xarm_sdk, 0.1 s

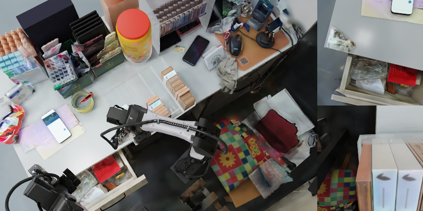R 234 -89 139, -1 0 -100, 97 -23 -1, 51. L 276 245 298, 47 -2 -88, -1 -100 1, 92. Camera 3 46 1442, 19 -20 -96, -72 -70 1
right.set_servo_cartesian([234.4, -89.0, 139.5, -179.6, 0.3, 76.6])
right.set_gripper_position(475)
left.set_servo_cartesian([276.1, 245.4, 297.9, 179.2, -28.0, -0.4])
left.set_gripper_position(850)

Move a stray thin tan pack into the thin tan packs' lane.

right.set_servo_cartesian([233.9, -85.4, 126.9, -179.3, 0.7, 79.2])
right.set_gripper_position(473)
